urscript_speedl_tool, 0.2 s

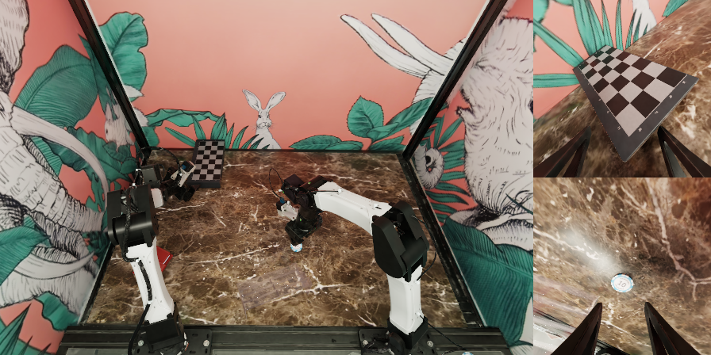R 122 818 417, -7 99 -8, 75 11 65, 56. L -288 840 676, 44 48 76, 74 29 -61, 85. Camera 878, 1 77 64, 100 -2 0

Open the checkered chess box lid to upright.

speedl(in_tool([0.000, 0.000, 0.000, 0.00, 0.00, 0.00]), a=5) # right
rq_move(105) # right
speedl(in_tool([0.006, 0.042, 0.032, 0.09, -0.01, -0.13]), a=5) # left
rq_move(21) # left
